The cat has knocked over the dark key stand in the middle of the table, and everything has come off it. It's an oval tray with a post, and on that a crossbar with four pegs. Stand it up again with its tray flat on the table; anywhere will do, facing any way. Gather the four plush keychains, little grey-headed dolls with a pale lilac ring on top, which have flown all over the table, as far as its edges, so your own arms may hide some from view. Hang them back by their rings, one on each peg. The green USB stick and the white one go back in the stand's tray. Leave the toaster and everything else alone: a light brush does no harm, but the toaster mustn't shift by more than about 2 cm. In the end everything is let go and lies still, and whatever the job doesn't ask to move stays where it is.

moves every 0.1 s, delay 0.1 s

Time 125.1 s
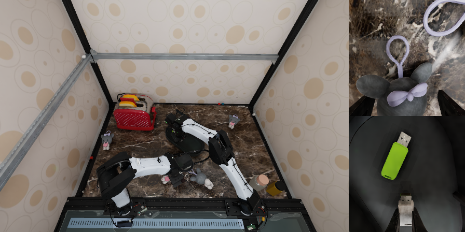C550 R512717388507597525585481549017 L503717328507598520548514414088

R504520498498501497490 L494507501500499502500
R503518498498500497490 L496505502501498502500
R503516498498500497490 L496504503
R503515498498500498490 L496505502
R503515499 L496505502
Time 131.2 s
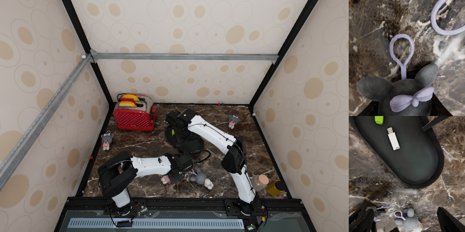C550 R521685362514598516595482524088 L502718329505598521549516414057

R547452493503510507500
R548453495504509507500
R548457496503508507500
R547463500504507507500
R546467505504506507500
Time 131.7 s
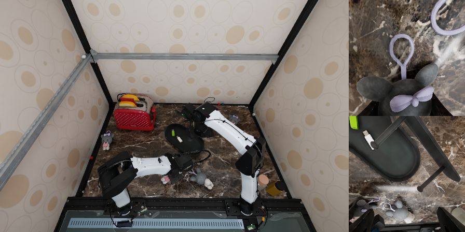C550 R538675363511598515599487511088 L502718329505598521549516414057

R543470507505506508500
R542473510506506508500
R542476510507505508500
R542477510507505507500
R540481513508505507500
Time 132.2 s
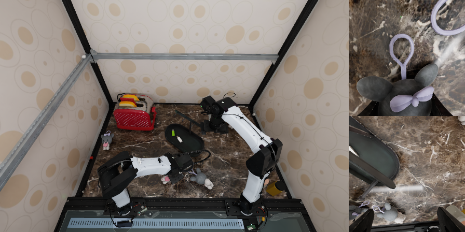C550 R556672368508599514600492499088 L502718329505598521549516414057

R538483516508505507500
R537486518508505507500
R534491521508505506500
R531496522507505505500
R528500523507505505500
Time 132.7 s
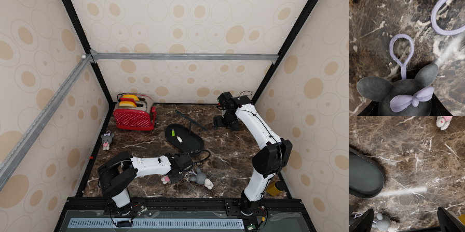C550 R572673376505599516599497488088 L502718329505598521549516414057

R520499519506503504500
R520504522505504503500
R521507525505505503500
R525508529506506504500
R519502521506505503500
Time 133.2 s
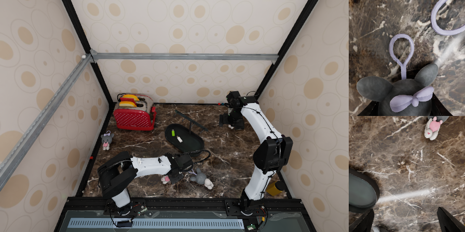C550 R582679384503598518598501480088 L502718329505598521549516414057

R517499524507505503500
R517498528509507503500
R521500535510509503500
R518494529510507503500
R518493531510508502500
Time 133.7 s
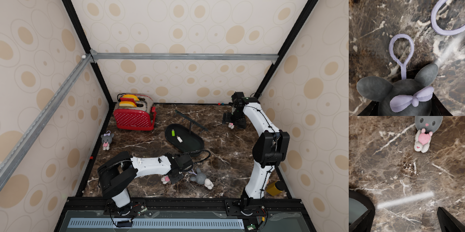C550 R591687393502598519596503471088 L502718329505598521549516414057

R517494533511508502500
R521500538511509503500
R517497529509508502500
R518497529509508502500
R518495533510509502500
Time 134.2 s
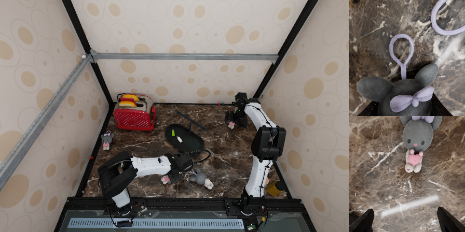C550 R598695402502598522593506463088 L502718329505598521549516414057

R521498539511510502500
R518495530510508502500
R519498528510509502500
R518496528510509502500
R519497531510509501500
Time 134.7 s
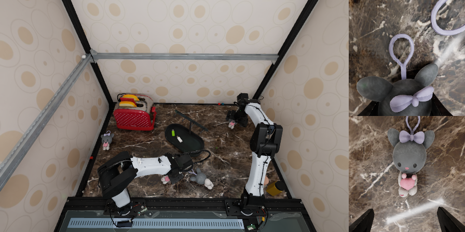C550 R604702411503597525589509455088 L502718329505598521549516414057

R516494527509507501500
R514491523509507501500
R512486521509506501500
R512485522509506501500
R512485521509505501500
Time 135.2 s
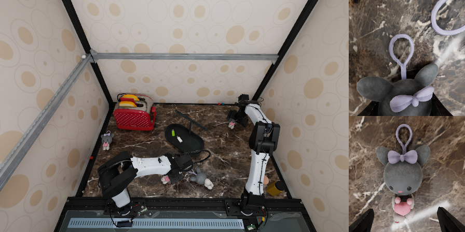C550 R609708417504596528585511449088 L502718329505598521549516414057

R511486518508505500500
R508484514507504500500
R506481513507503500500
R505479512507502500500
R503477509507501500500
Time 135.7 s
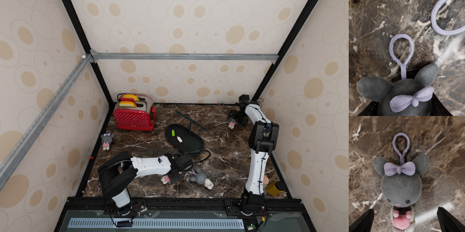C550 R611710419504596529584512447088 L502718329505598521549516414057

R501475508507500500500
R499473506506500500500
R498472504506499500500
R499472504506500500500
R499473504506500500500
R499473504506500500500
R499473504506500500500
R500473504506500500500
R500473504506500500500
R500473504506500500500
R500473504506500500500
R500473504506500500500
R500473504506500500500
R500473504506500500500
R500473504506500499500
R500473504506500499500
R500500500500500500500
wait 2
R499498501
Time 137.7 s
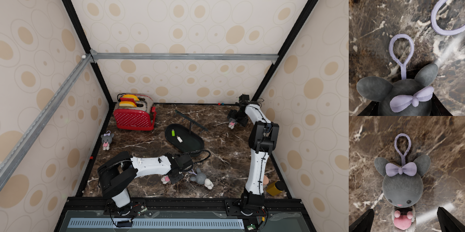C550 R610710419504595530584513447088 L502718329505598521549516414057

R499498501
R500498501
R504502510503500499500 L500487500
R509506520505499498500 L500474500
R509512525506499498500 L502465504503500492490
R510513526507499499500 L505458509506501484490
R509511523506500499500 L507458514507502478490
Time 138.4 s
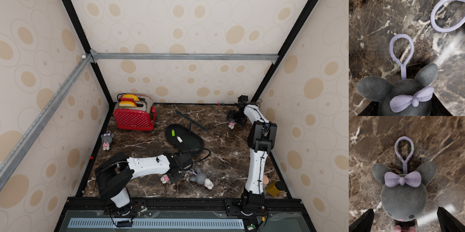C550 R611715422504595530584513448088 L501713329508597523550516415057

R508507521506500499500 L508465514507503476490
R507500518506500499500 L510472516506505476490
R505495514505500499500 L515472518507506474490
R504494509504500500500 L518469521508507472490
R503494505503501500500 L522466522510508471490
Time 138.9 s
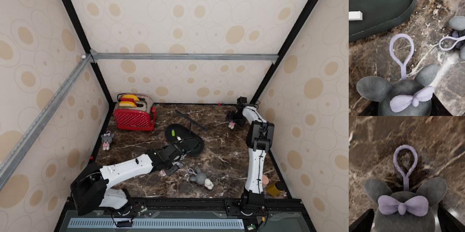C550 R612720426504594533584514448088 L500701337532589532557509418057

R503494505503501500500 L523465523511508470490
R504494504 L525464524512509469490
R503495503 L525463525512509469490
R503495503 L526461526513509468490
R503495503 L527459527514509468490
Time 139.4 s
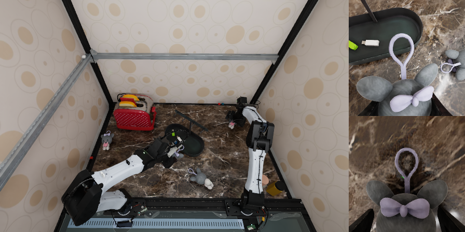C550 R612720427504594534584515448088 L502695347557572539558499419057

R503494503 L526459526515509468490
R503494503 L526462526514509470490
R503494503 L525464524514509471490
R503494503 L524465522514508473490
R503494503 L522466520514508474490
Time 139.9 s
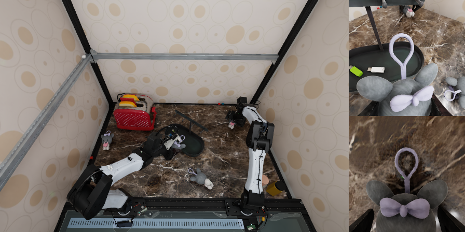C550 R612720427504594534584515448088 L507689358576548544555490417057

R503494503 L521469518514507475490
R503495503 L519472517513507476490
R503495502 L518477514513506479490
R502495502 L517479512513506482490
R501495502 L518485511512505486490
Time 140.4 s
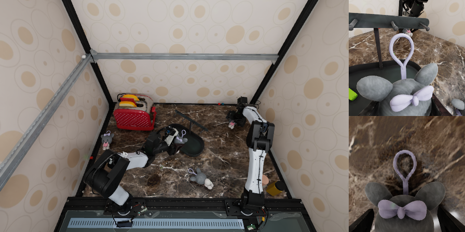C550 R613719427505594534584515448088 L512688366585527546551484416057

R500496501 L517489510510505489490
R500496501 L517491510509505492490
R500496501 L518485510510505493490
R500496501 L519478511511505493490
R500496501 L518476510511505493490
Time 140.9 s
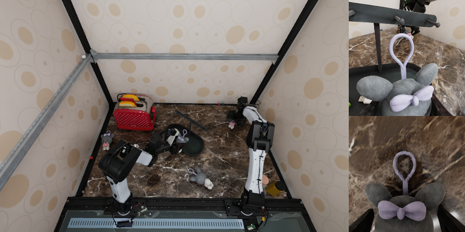C550 R613719427505594534584515448088 L515693371586522546550482415057

R500496501 L516479508510504493490
R500496501 L515483506509504494490
R500496501 L515484506508504495490
R500496501 L516483507508504495490
R500496501 L515482505508504495490
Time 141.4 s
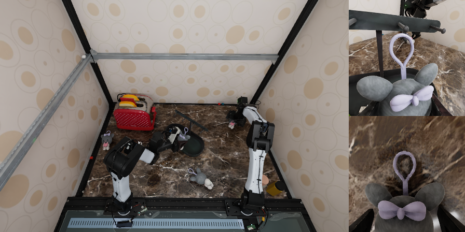C550 R613719427505594534584515448088 L517693374586518547550484415057

R500496501 L513483503508504495490
R500496501 L511484500507504496490
R500496501 L511484500507504496490
R500496501 L511483500507504496490
R500496501 L511483500507504496490
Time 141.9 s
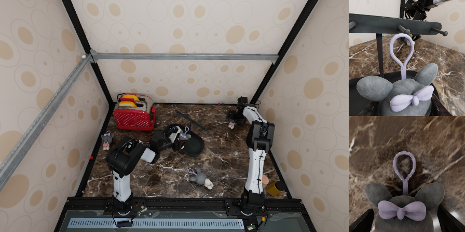C550 R613719427505594534584515448088 L518692375587517547549485414057

R500496501 L510484499506504496490
R500496501 L510484499506504496490
R500496501 L509486499505504497490
R500496501 L507489498505503498490
R500496501 L507490498504503498490
R500496501 L507491498504503498490
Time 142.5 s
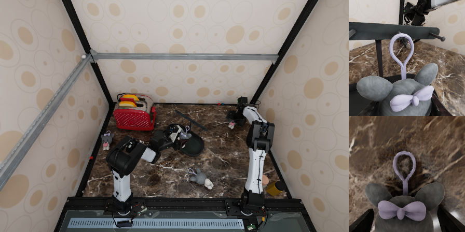C550 R613719427505594534584515448088 L519691376587514547549486414057

R500497501 L506491498504503498490
R500497500 L506491498504503498490
R500497500 L506491498504503498490
R500497500 L506491498504503498490
R500497500 L506491498504503498490
R500497500 L506492499503503498490
R500497501 L504494499503502498490
R500497500 L502497499
R500497500
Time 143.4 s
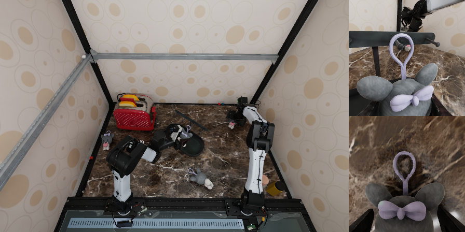C550 R613719427505594534584515448088 L521688376588511546547488412057

R500497500
R500497500
R500497501 L501502499
R500497501 L500502499
R500497500 L500502499
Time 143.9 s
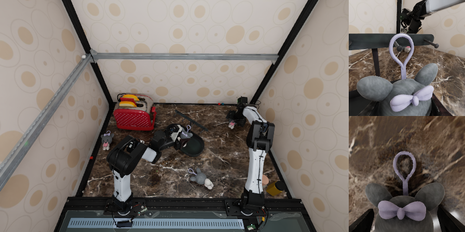C550 R613719427505594534584515448088 L521688376589510545546488412057

R500497500
R500497500
R500497500500500500493 L503504502
R500497500500500500493 L506507504500501500490
R500497500500500500486 L509507509
R500497500501500500486 L511504512502501499490
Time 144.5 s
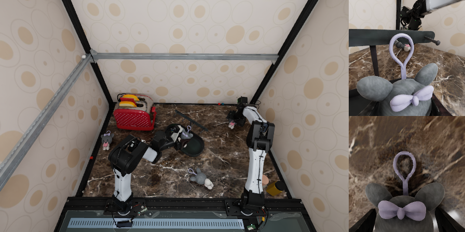C550 R613719427505594534584515448079 L522690376589511545546488412057

R500497500500500500486 L511499514503500498490
R500497500500500500486 L511498513503500498490
R500499500500500500486 L508498509
R500499500500500500486 L506499508
R500499500500500500486 L505501508
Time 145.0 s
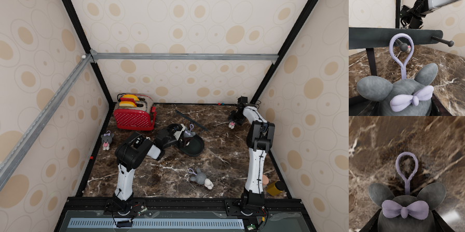C550 R613719427504594535584516448060 L526691380589509544545489411057

R500499500500500500486 L505503509
R500499500500500500493 L506504509
R500499500500500500493 L505503508
R500499500500500500493 L504502507
L502501506
